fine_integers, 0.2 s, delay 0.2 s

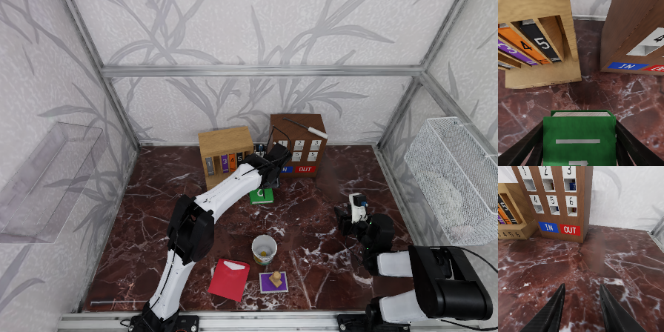R 350 -279 87, 92 23 -31, 24 -97 0, 49. L 438 17 141, 54 6 -84, 8 -100 -2, 79. Camera -119 59 889, 64 0 -77, -1 -100 0
35048,-27920,8740,-24121,-2965,-17478,4894,43849,1725,14061,-29683,-1115,-8708,7940

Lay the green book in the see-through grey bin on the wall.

35037,-27919,8726,-24140,-2963,-17447,4982,45343,6769,20265,-29068,-2478,-9900,3849
